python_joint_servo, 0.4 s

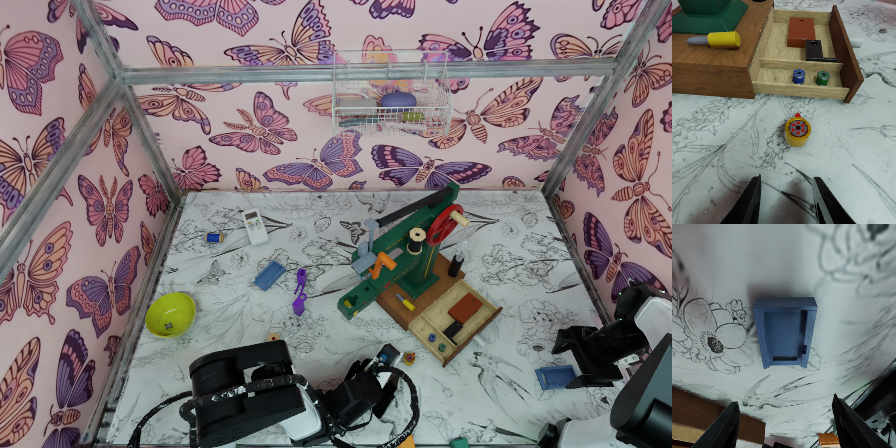R joints -37 83 50 -66 -11 49, 172 -387 69, -1 26 -97, -100 -7 0, 64. L joints -71 106 23 52 -21 -13, 183 -34 27, 60 -63 -48, -72 -70 2, 38. Camera -108 70 880, 64 1 -77, 0 -100 -2
right.servo_j([-0.647, 1.455, 0.867, -1.144, -0.199, 0.849])
right.gripper.move(0.064)
left.servo_j([-1.240, 1.843, 0.401, 0.903, -0.365, -0.222])
left.gripper.move(0.038)

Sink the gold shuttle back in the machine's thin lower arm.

right.gripper.move(0.065)
left.servo_j([-1.239, 1.994, 0.423, 1.228, -0.360, -0.118])
